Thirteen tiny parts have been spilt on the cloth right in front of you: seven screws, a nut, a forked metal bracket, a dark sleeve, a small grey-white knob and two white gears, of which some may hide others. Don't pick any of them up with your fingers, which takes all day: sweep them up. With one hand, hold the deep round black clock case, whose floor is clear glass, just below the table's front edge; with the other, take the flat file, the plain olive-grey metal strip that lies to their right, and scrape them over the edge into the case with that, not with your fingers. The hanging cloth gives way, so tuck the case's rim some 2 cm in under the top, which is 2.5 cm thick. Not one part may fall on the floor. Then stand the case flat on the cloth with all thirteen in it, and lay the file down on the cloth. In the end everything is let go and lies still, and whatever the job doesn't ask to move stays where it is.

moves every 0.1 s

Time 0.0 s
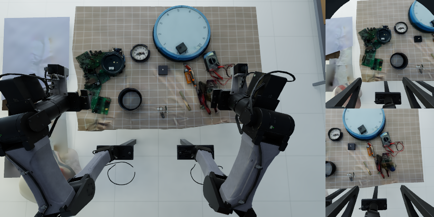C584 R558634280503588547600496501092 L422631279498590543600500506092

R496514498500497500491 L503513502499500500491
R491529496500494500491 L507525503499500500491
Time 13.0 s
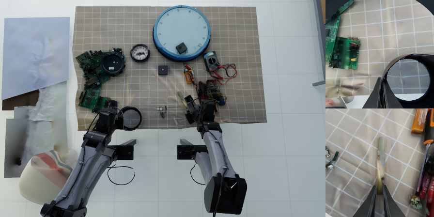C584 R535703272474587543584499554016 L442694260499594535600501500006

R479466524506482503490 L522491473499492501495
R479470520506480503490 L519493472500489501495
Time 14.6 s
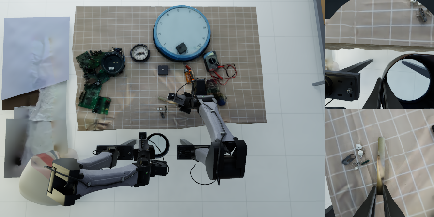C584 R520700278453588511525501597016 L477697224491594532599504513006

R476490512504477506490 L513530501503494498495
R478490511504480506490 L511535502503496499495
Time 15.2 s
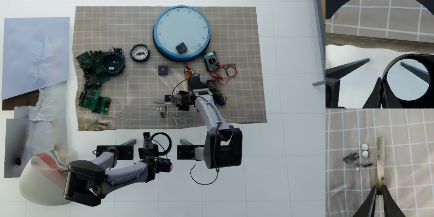C584 R517703278452588501502500600015 L481711223491594532598502519006

R487488510502496506490 L502517502
R487487511503497506490 L503513502502499500495
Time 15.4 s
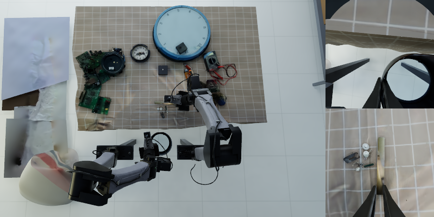C584 R516703278452588500501500600015 L482713223492594532598502520006

R488487512503498506490 L503512502
R488488512503498506490 L501513502
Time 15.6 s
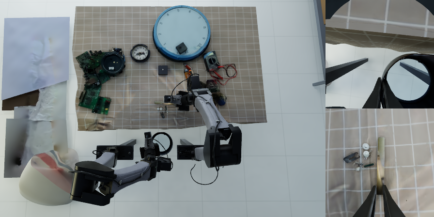C584 R516703278452588500500500600015 L483715223493594532598501520006

R488489512503498506490 L499513502502499503495
R488489512503498506490 L500511502502499503495
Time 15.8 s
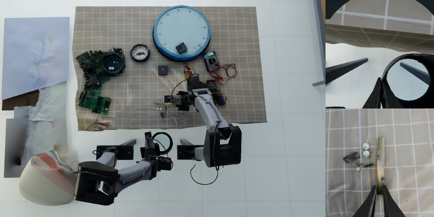C584 R516704278452588499500501600015 L483717223492594532598501521006

R488489512503498506490 L499511502502499503495
R488489513503499506490 L500510502502499502495
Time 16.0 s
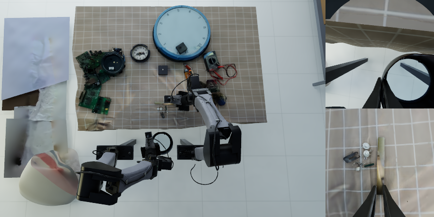C584 R516704278452588499500501600015 L483718223492594532598501521006

R488489513503499506490 L499508502
R487488513503499506490 L498506502502500502495
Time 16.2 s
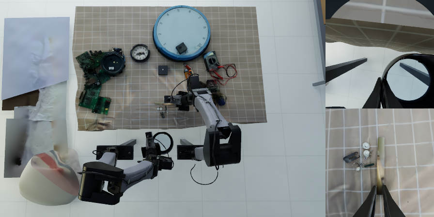C584 R516704278452588499500501600015 L484719223493594532598500522006

R488488513504499506490 L496504503502500503495
R488488513504499506490 L495503503502500504495
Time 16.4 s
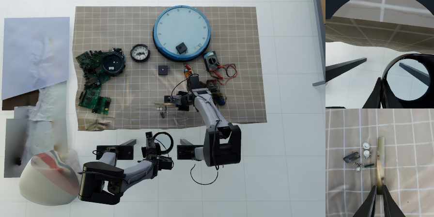C584 R516704278452588499500501600015 L484720223494594532598499522006

R488488513504499506490 L494503503502500504495
R489488513504499506490 L494503503502500504495
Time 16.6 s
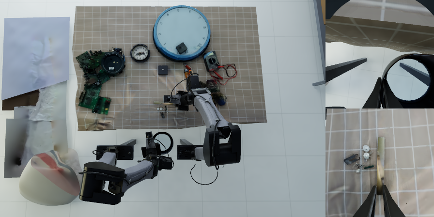C584 R515704278451587499499501600015 L484720223493594532598500522006

R492491511503500504490 L495501502502500504495
R496495506502500503490 L497500502502500503495
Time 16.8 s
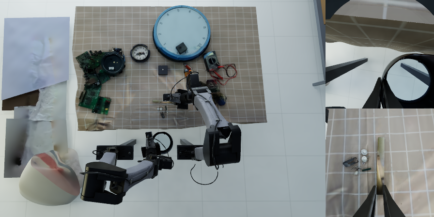C584 R514702280448585501499499600015 L483721223491594532598501522006

R498499503 L498499502
L499498502
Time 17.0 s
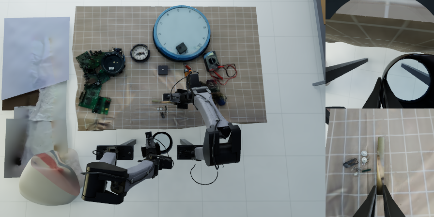C584 R513701281447585501499498600015 L483721223491594532598502522006

L500497502
L500497502
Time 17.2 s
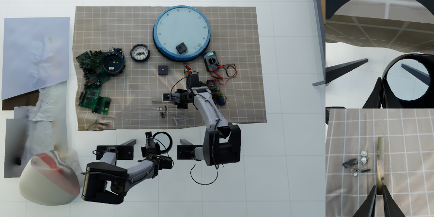C584 R513701281447585501499498600015 L483721223490594533598502522006

L500497501
L501498501
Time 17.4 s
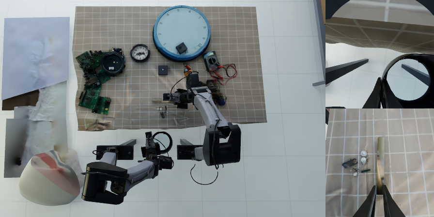C584 R513701281447585501499498600015 L483721223490594534598503522006

hold
hold
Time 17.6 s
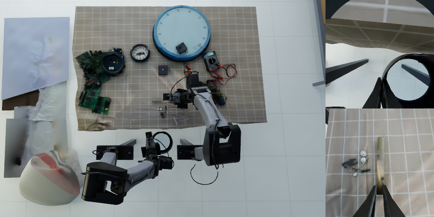C584 R513701281447585501499498600015 L483720223490594534598503522006

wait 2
R502503500 L500500504500498500495
R504507500 L501500508500495499495
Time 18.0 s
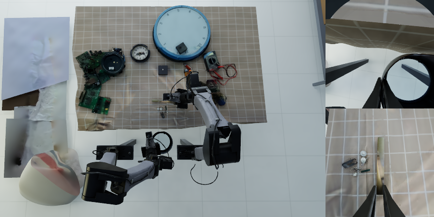C584 R513701281447585501499498600015 L483720223490594534598503522006

R504510500 L501500511500492499495
R503512499 L501500514500490500495
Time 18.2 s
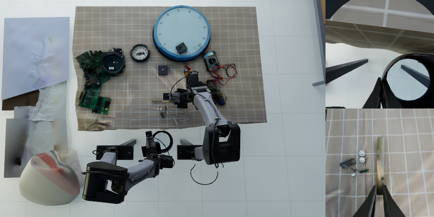C584 R513702282447585502499497600015 L483720225489594534597502525006

R503512497 L501501514500490500495
R503512496 L501501513500491500495
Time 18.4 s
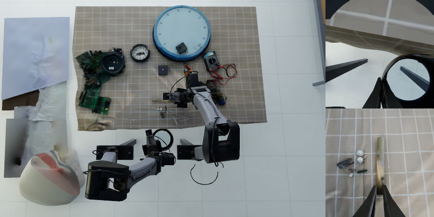C584 R513703283447584502499497600015 L484720227487594533596502529006

R503512494 L499500510499493500495
R503512492 L499500510499493500495
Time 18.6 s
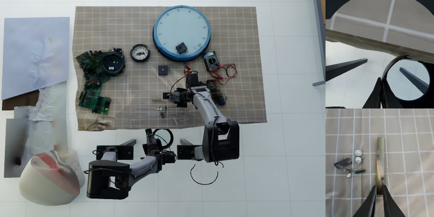C584 R513704283446584503499496600015 L484720228486593533595502532006

R503512491 L499500510499493500495
R503512490 L499501510499493500495
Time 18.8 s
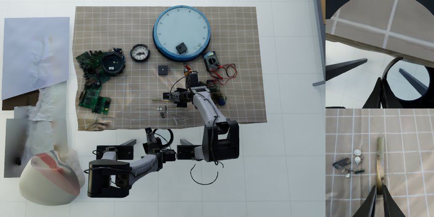C584 R513704283446584503499496600015 L484720230486594532594502535006

R503511490 L499501506499494500495
R504510490497500499490 L498501504499496500495
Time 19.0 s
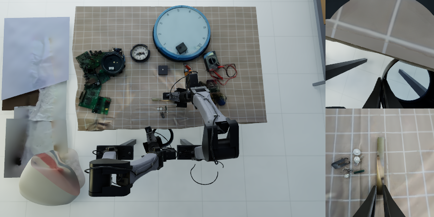C584 R513705284446584503499495600015 L484720231485593532593502537006

R504509490497499499490 L498501502
R503508490497499499490 L498501501
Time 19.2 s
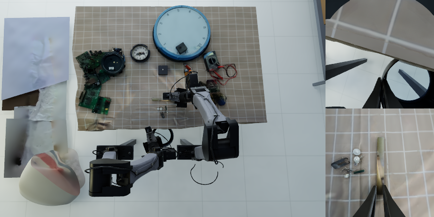C584 R513705283446584503499496600015 L484720231485593532593502537006

R503508490497500499490 L498501502
R503507490 L498501502
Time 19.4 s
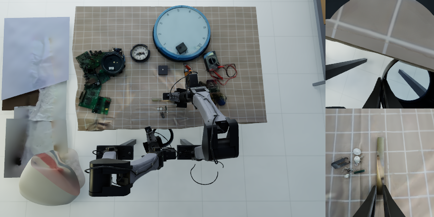C584 R513706283446584502499496600015 L484720231485593532593502538006

R503506491
R503504494
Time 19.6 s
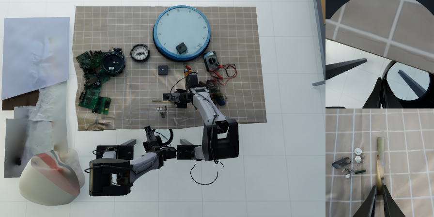C584 R513706282446584502499497600015 L484720231484593532592502539006

R503504495
R503504495
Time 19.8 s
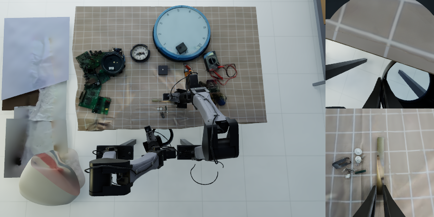C584 R513706282446584502499497600015 L484720231484593532592502539006

R503504495
R503504495
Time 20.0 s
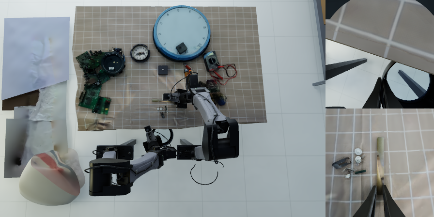C584 R513706282445584502499497600015 L484720232484594532592502539006

R503504495
R503504495
R503504495
R503504495
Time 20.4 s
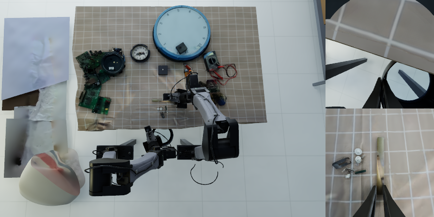C584 R513706282445584502499497600015 L484720231484594531592502539006

R503504495
R503504495
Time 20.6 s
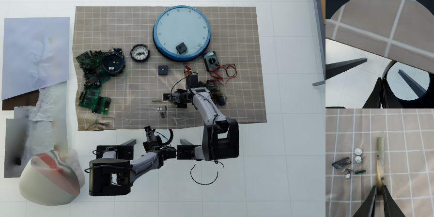C584 R513706282445584502499497600015 L484720231484594531592503539006

R503504495
R504503491500499496490
R504502488502500494490
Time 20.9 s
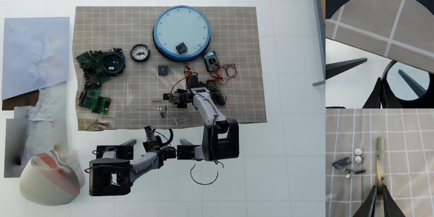C584 R513706282445584503499495600015 L484720231484594531592503539006

R505502485503500493490
R507502483503501491490
